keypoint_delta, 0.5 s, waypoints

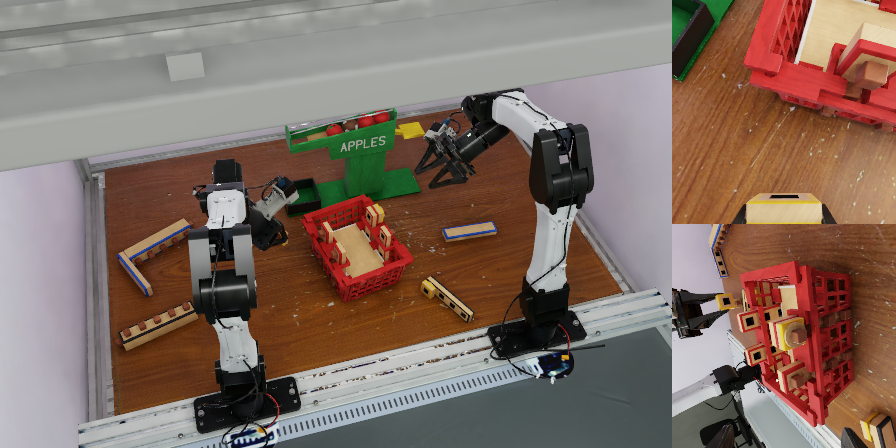R 212 967 1019, -77 59 -25, 58 81 11, 59. L -111 1039 911, 48 79 38, 67 -4 -74, 30. Camera 1164, 1 74 67, 100 -1 0

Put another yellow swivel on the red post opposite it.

R496508505512494457482495527 L532509509517481498566478459
